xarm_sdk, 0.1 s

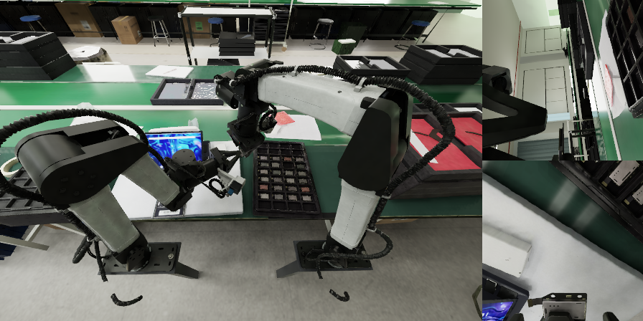R 286 -17 154, 9 8 -99, -82 -57 -12, 48. L 282 -2 133, 56 -82 -2, 7 7 -99, 1. Camera -77 -1 558, 62 -2 -79, -2 -100 1
right.set_servo_cartesian([286.5, -17.2, 154.2, -172.9, 1.0, -55.2])
right.set_gripper_position(435)
left.set_servo_cartesian([281.8, -1.8, 133.4, -91.1, 5.8, -145.7])
left.set_gripper_position(13)

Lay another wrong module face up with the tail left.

right.set_servo_cartesian([287.0, -13.0, 144.1, -174.2, 0.8, -53.7])
right.set_gripper_position(437)
left.set_gripper_position(0)
